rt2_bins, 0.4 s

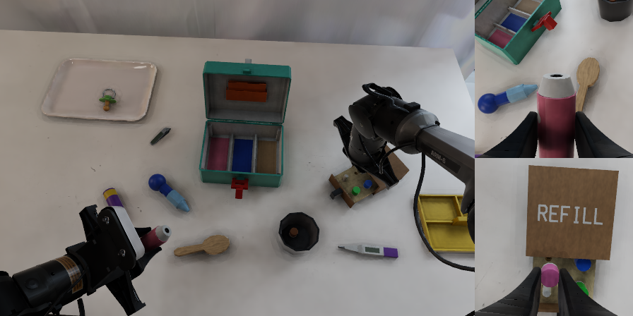R 362 -231 70, 13 -21 -97, -85 -52 0, 14. L 157 160 143, 54 -47 -70, -80 -54 -25, 29. Camera 6 10 693, 50 2 -87, 5 -100 1

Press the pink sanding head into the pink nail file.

0 128 128 128 128 128 128 255 128 128 128 128 128 128 255
